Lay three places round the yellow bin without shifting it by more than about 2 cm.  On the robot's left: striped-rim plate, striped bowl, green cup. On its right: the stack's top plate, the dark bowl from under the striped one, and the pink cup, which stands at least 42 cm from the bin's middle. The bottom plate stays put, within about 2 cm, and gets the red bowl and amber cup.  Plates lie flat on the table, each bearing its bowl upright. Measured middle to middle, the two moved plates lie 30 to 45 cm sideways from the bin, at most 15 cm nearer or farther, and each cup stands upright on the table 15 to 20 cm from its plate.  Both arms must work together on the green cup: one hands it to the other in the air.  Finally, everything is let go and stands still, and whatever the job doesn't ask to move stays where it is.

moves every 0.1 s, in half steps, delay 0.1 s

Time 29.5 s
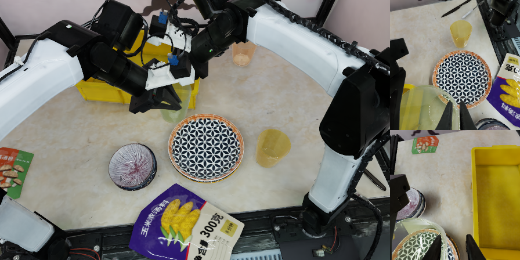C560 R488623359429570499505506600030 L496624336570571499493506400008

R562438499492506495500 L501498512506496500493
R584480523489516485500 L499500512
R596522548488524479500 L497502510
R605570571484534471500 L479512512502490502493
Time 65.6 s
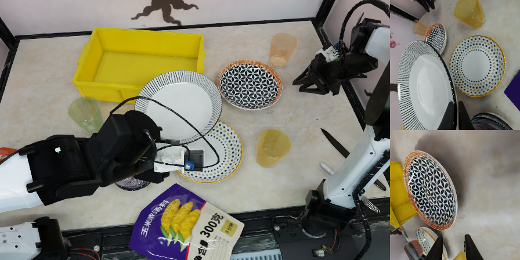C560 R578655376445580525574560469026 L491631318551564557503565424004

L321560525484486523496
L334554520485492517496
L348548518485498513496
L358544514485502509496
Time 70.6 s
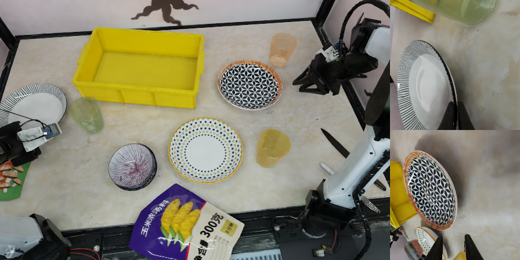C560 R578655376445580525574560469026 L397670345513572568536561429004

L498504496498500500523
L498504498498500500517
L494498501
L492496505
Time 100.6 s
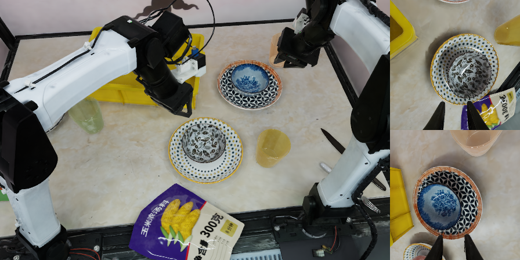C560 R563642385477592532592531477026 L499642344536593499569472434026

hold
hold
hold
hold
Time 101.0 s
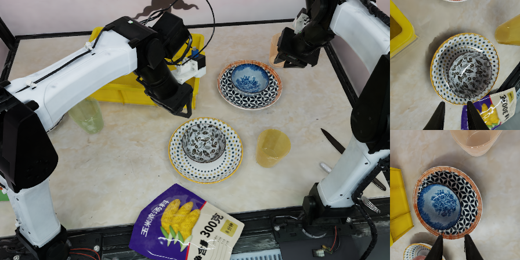C560 R563642385477592532592531477026 L498643344536593499569472434026

hold
hold
hold
hold
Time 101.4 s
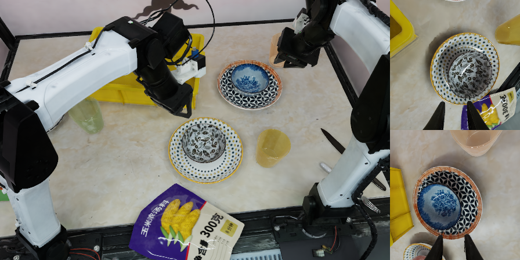C560 R563642385477592532592531477026 L498643344536593499569472434026

done
